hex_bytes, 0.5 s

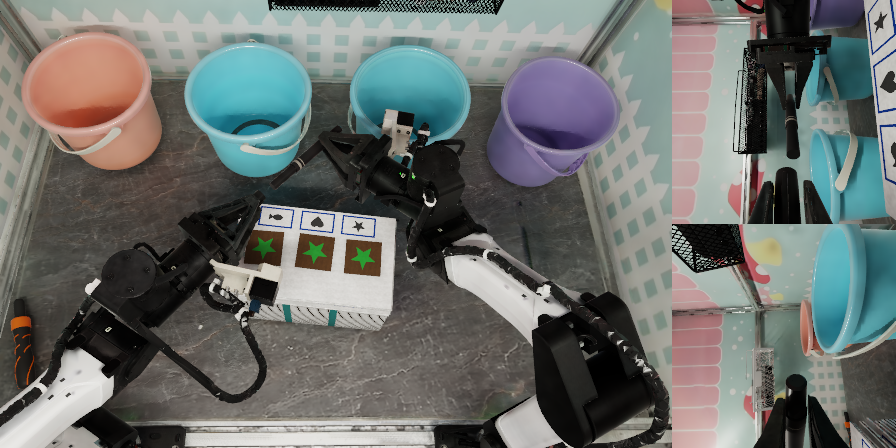R 16 618 417, -80 4 59, 2 100 -4, 14. L -92 610 300, 64 0 77, 0 100 0, 16. Camera 873, 4 91 42, 100 -5 0

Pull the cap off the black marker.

7FF804800800800800FFF80E7FB7FE80B809805FFF
